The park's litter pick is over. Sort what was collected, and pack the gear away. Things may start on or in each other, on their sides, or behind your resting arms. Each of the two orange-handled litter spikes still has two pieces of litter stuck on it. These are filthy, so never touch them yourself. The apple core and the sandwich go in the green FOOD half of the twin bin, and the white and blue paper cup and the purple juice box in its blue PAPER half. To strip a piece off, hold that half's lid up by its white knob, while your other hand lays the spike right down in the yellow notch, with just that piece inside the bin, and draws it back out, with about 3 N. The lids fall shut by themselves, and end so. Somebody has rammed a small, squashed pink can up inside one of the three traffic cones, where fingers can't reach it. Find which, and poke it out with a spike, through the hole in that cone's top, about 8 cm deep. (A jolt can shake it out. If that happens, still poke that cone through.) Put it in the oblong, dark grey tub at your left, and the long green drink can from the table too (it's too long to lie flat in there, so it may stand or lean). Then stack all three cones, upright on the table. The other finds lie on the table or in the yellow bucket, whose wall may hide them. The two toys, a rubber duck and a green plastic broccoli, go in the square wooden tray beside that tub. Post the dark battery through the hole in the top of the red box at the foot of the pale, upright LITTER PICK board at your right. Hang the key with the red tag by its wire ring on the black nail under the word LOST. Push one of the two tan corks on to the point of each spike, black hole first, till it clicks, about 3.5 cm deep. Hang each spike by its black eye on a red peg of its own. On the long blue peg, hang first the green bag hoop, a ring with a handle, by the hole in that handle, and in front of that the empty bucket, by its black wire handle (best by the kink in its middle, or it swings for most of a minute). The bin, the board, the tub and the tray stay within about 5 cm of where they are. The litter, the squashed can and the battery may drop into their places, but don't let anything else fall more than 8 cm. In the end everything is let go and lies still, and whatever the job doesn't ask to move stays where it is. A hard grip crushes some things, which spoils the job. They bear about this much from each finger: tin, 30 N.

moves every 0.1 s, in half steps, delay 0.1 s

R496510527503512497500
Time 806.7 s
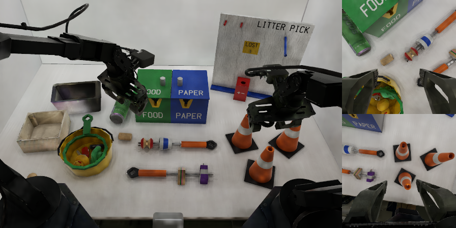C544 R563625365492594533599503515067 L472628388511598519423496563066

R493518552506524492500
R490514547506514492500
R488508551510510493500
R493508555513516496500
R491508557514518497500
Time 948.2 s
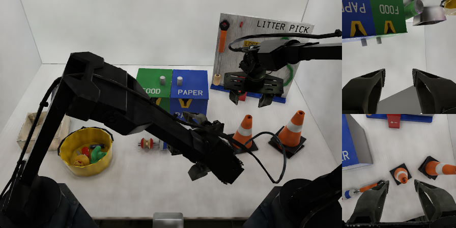C544 R558627391512594531596496474057 L503619374449515585586513549043

R504514476493502507500
R503516477491502506500
R504516479491502506500
R504516479493502504500
R506516480493502504500
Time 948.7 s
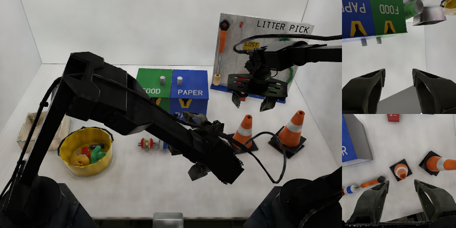C544 R559627388507596527596501473057 L503619374449515585586513549043

R504514484494500503500
R503514489
R501514487
R501512490
R501512490
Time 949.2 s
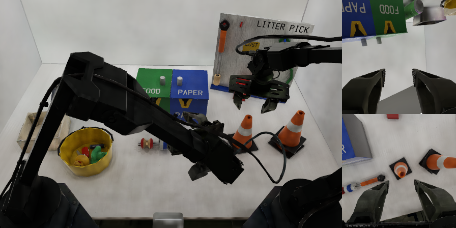C544 R559628387506596526596501473057 L503619374449515585586513549043

R500510494
R501508496
R501508496
R500506497
R500504500
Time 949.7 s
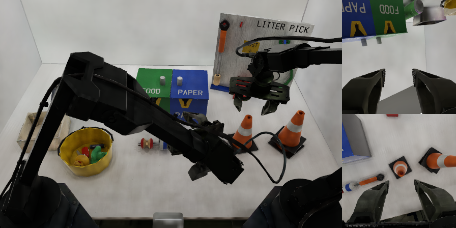C544 R559629386506597525596501473057 L503619374449515585586513549043

hold
hold
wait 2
R501520507
R503540511
R504548513
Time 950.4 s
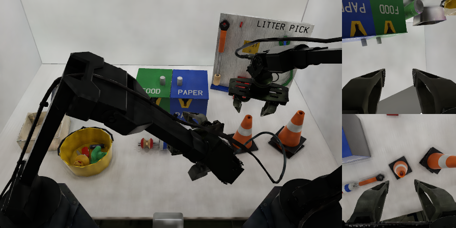C544 R559632387506597525596501473057 L503619374449515585586513549043

R504534507
R504528504
R504526501
R504526501
R504522501
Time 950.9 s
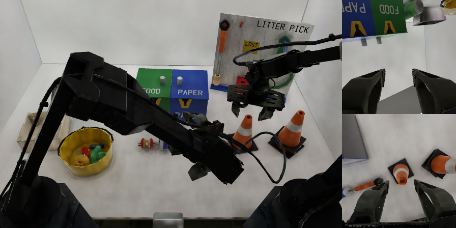C544 R560638389506597525596501474057 L503619374449515585586513549043

R504520501
R503516500
R503514500
R503514500
R503514500
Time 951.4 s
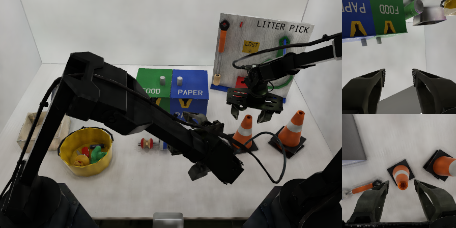C544 R560641390506597525596501474057 L503619373449515585586513549043

R503512497
R503508497
R500504497
R501502496
R501502496
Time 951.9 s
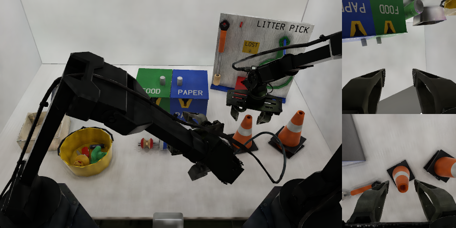C544 R560643390506597525596501474057 L503619373449515585586513549043

R501502496500502500495
R500502497501500501495
R500500500501500501490
R501498499500500500490
R501496501500500500490
R500498500500500500490
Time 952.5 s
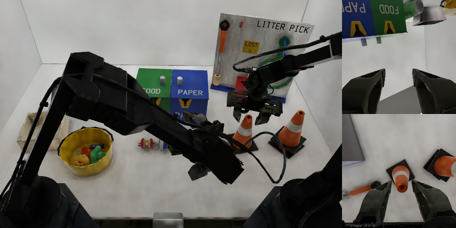C544 R561644390506597525596501473044 L503619373449515585586513549043

R499498501500500500490
R500498500500500500490
R499498501500500500490
R499498501501500501490
R500498503501500501495
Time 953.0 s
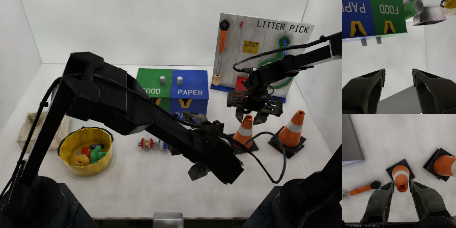C544 R561644390506597525596501473032 L503619373449515585586513549043

R500498503501500501495
R500498503500500500495
R499498501501500499505
hold
hold
hold
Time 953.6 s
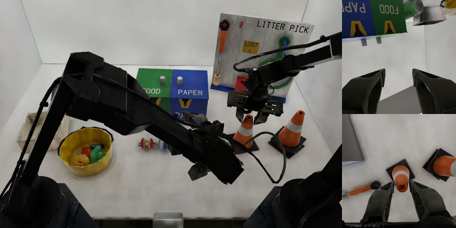C544 R561644390506597525596501472032 L503619373449515585586513549043

hold
hold
hold
hold
hold
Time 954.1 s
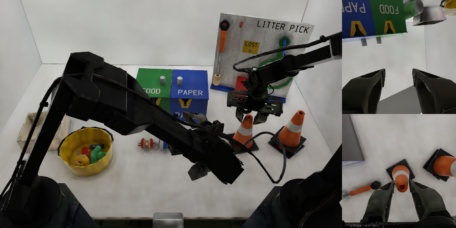C544 R561643390506597525596501473032 L503619373449515585586513549043

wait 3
R501452501
R503404503
R510372504501502501500
R520366506501506501500
R530366504501508501500
R538366504500510500500
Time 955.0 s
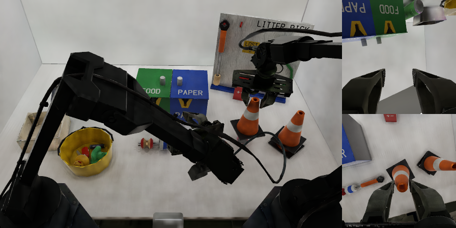C544 R562622389506597525596501471032 L503619373449515585586513549043

R564384502500512500500
R588400501500514500500
R599440501501516501500
R596470501501514501500
R591488501500512500500
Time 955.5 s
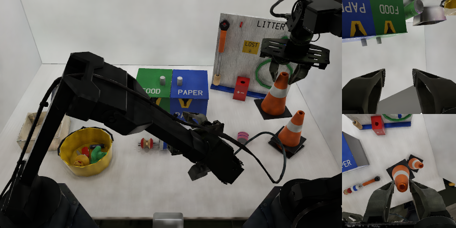C544 R577602388508597524593501463032 L503619373449515585586513549043

R564494502500508500500
R562500503501512501500
R569508502500514503500
R576510503500516500500
R552538505500512500500
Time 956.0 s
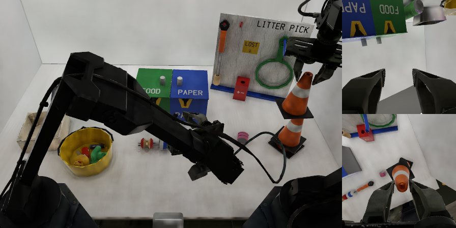C544 R592602387510597524589501455032 L503619373449515585586513549043

R525564506
R510566504
R504574499
R506572497
R504574496
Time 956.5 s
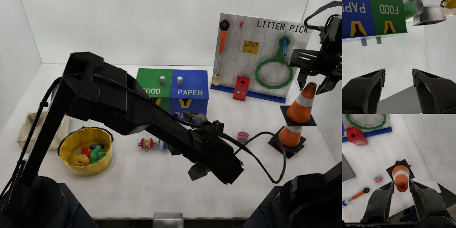C544 R596612389512596525588502452032 L503619373449515585586513549043

R504552499
R506544497
R506542497
R504542496
R504536496
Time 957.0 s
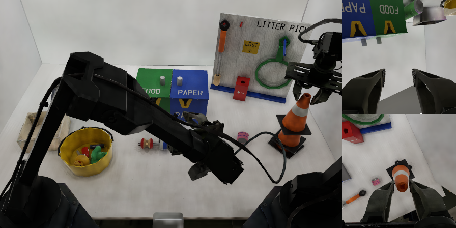C544 R596621389511596525588502453032 L503619373449515585586513549043

R506530494
R504526496
R504526496
R504526496
R504524496
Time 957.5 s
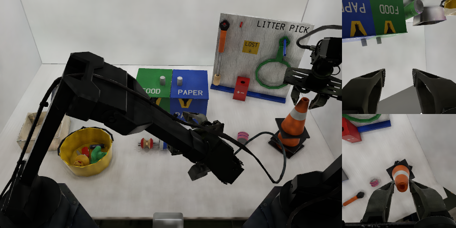C544 R596625389512596525588502453032 L503619373449515585586513549043

R504524496
R503520494
R504516496
R504514496
R504514496496502501516
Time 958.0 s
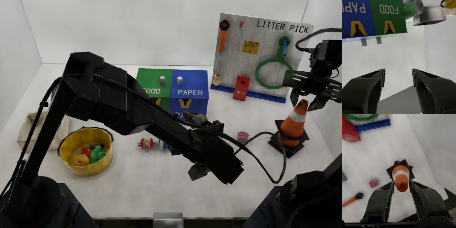C544 R596627389512596525588501453032 L503619373449515585586513549043

R503514494496502501516
R501512496497500503511
R503510494
R503506497
R501504499
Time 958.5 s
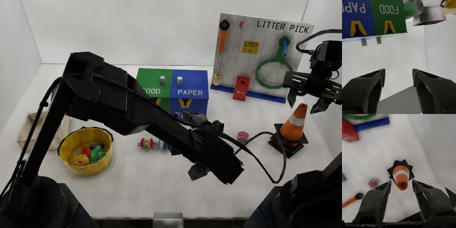C544 R597628388511596524588502452047 L503619373449515585586513549043

hold
hold
hold
hold
hold
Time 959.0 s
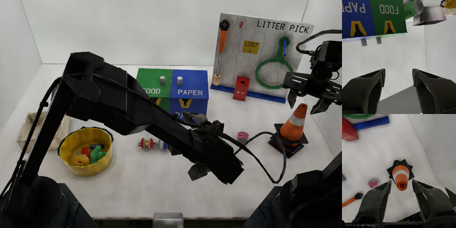C544 R597628388511597524588502452047 L503619373449515585586513549043

R497476494 L508508506490494490500
R494452489 L520516509480488477500
R492428489 L528520514475482469500
R493418493 L530518519473480464500
R496442499 L530518519471480464517
R497466506 L531518517471480462517
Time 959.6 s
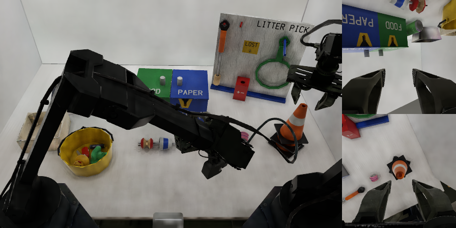C544 R596619384510597522588501452047 L508625375446538575582507556049

R499482510 L537516517471482462510
R500484511 L537514520471482462500
R499484510 L537514520472482460500
R499484510 L539514520472484460500
R497488508 L542512520472484460500
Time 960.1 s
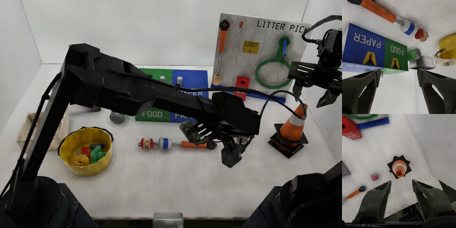C544 R596618384510597522588502452047 L513630377449564558576501565059

R497494506 L544514519472484460500
R499496504 L544514522473482459500
L544518522473482459500
L547520524473484459500
L547522524473484459500
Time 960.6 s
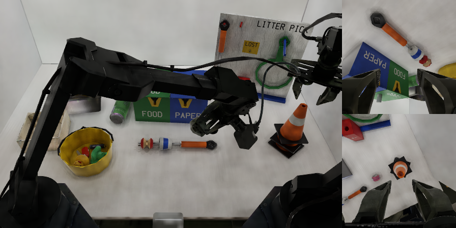C544 R595616385511597523588502452047 L521635380464586537567496575059

L549520524473484459500
L549522524475482460500
L552522524476482459500
L554520523478482457500
L555518527478480457500
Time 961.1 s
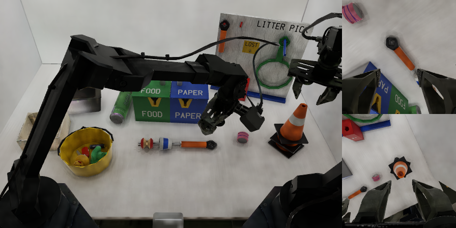C544 R595616385511597523588502452047 L530642383485598515556495583059

L555518530478478457500
L555518530478478457500
L555518530479478456500
L556518531480476457500
L559516534482474459500
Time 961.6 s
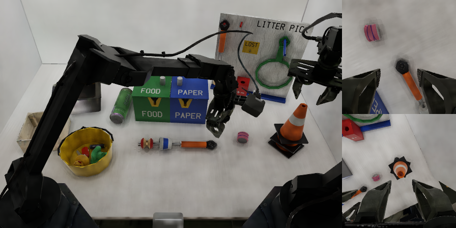C544 R595616385511597523588502452047 L539649386512599497542498591059

L556514531483474460500
L552508530488476465500
L544504530490478470500
L531494523494486480500
L528492523497488483500
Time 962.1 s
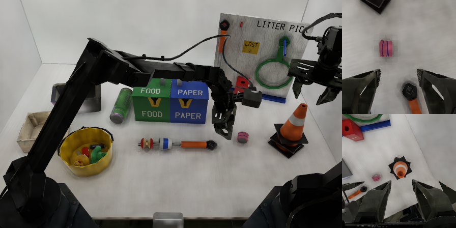C544 R595616385511597523588502452047 L548655389533594489526502597059

L527492524497490483500
L525492526497490483500
L522492526499490484500
L520490523500490486500
L521488524500490486500
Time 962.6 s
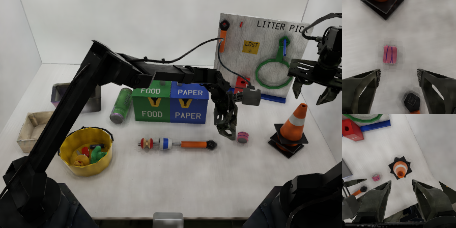C544 R595616385511597523588502452047 L551657391542590488520504598059

L520490523499490487500
L520490523500490489500
L515486521501492490500
L513484521503494492500
L510482518503496492500
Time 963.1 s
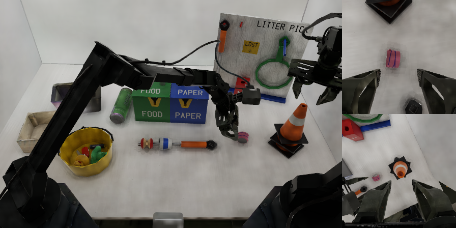C544 R595616385511597523588502452047 L553658391545588488517505598059

L507484518501496493500
L507484518503496494500
L506482520503496494500
L506486517503498494500
L504490510
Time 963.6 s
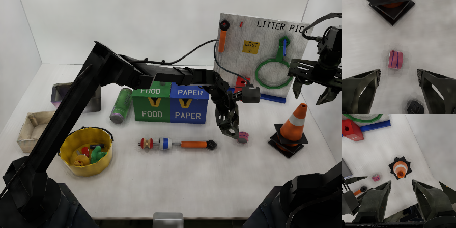C544 R595616385511597523588502452047 L554657392547588489516504599059

L506490506
L504494501
L503494500
L501496499
hold
L511518500503510500500
L518536502503520500500
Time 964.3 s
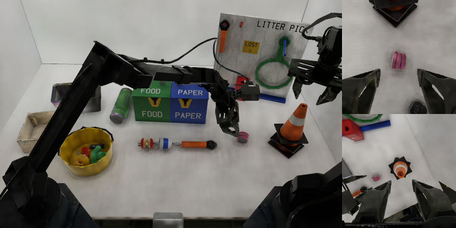C544 R595616385511597523588502452047 L555656394549587490517502599059

L521552496501522501500
L514540492500514503500
L516530490500506500500
L514532486
L514534486
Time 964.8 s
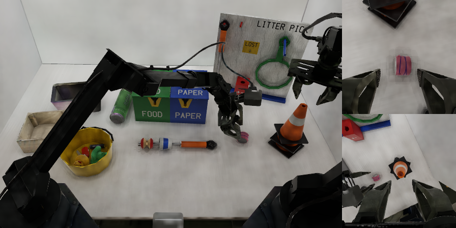C544 R595616385511597523588502452047 L558663396548587487525500597059

L514532483
L514526480
L513524482
L513522485
L513524485
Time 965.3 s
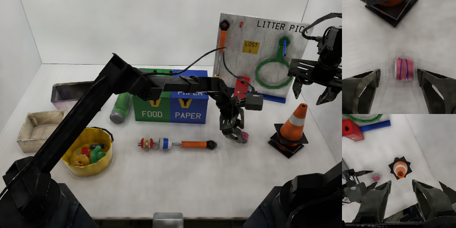C544 R595616385511597523588502452047 L559666395548587487526500597059

L513520485
L509520483
L506512486
L504512484
L506510486
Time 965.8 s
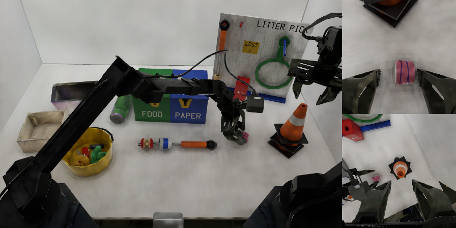C544 R595616385511597523588502452047 L560668395548587487526500597059

L504512484497502503495
L503508489497502503495
L500504492499502501490
L500502497500500500490
L499502499500500500490
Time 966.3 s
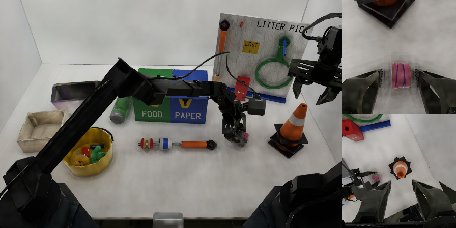C544 R595616385511597523588502452047 L561669393547587486527501596050

L499502501500500500490
L499502499499500501490
L496502499499500501490
L497500500500500500490
L499500501500500500490
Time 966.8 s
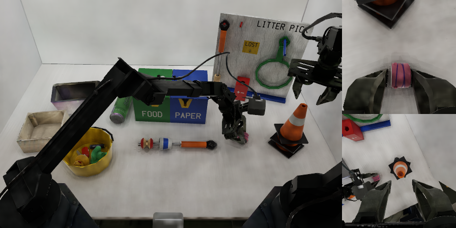C544 R595616385511597523588502452047 L561669393547587486527501596032

L500500500500500500490
L499502501500500500490
L499500501500500500490
L500500500500500500495
L500500500500500500495
